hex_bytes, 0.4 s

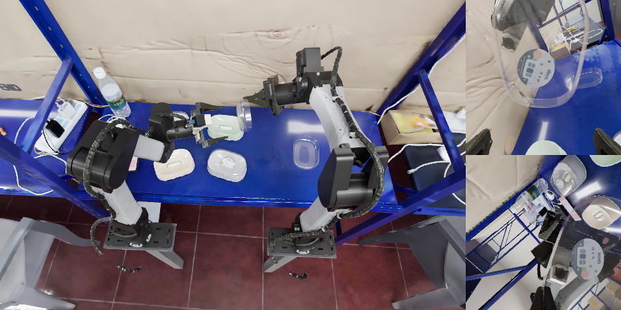R 53 580 499, -91 39 16, 21 75 -62, 3. L -23 680 487, 97 3 23, 19 45 -87, 92. Camera 848, 2 88 48, 100 -2 0

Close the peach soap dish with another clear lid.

7FA8017F98158047FCFFF7FA7FD7FF803808808002
